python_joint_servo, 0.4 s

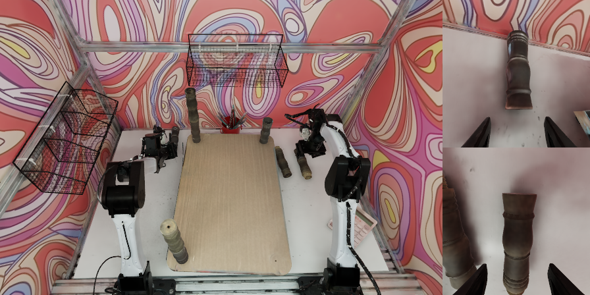R joints -4 143 134 -76 -1 -9, 503 -334 70, 10 1 -100, 8 -100 0, 66. L joints 1 125 77 12 9 -12, 572 286 52, 79 -15 -60, 2 -96 26, 55. Camera -112 61 894, 63 -2 -78, -2 -100 1
right.servo_j([-0.072, 2.492, 2.344, -1.325, -0.014, -0.152])
right.gripper.move(0.066)
left.servo_j([0.011, 2.189, 1.342, 0.207, 0.161, -0.208])
left.gripper.move(0.055)

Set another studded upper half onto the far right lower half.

right.servo_j([-0.071, 2.473, 2.223, -1.227, -0.010, -0.126])
